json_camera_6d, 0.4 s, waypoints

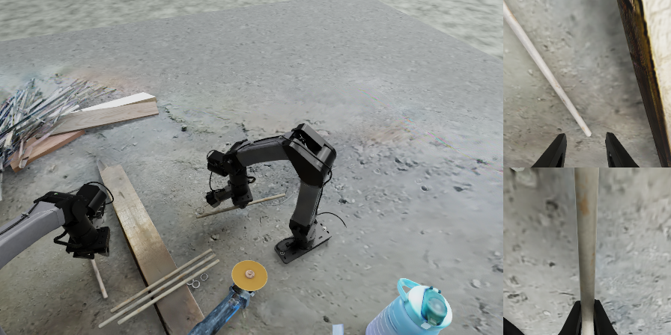R -35 132 998, 5 68 73, -27 -70 66, 12. L -458 260 843, -2 70 71, 98 -11 14, 40. Camera 902, 0 -67 -74
{"right": {"position": [-0.035, 0.132, 0.998], "rotation": [-0.961, 0.230, -0.152, -0.271, -0.700, 0.661], "gripper": 0.012}, "left": {"position": [-0.458, 0.260, 0.843], "rotation": [-0.179, -0.706, 0.685, 0.984, -0.111, 0.142], "gripper": 0.040}}

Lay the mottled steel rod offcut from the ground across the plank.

{"right": {"position": [-0.123, 0.173, 0.925], "rotation": [-0.938, 0.252, -0.238, -0.346, -0.700, 0.624], "gripper": 0.000}, "left": {"position": [-0.529, 0.239, 0.857], "rotation": [-0.589, -0.587, 0.555, 0.808, -0.436, 0.397], "gripper": 0.040}}
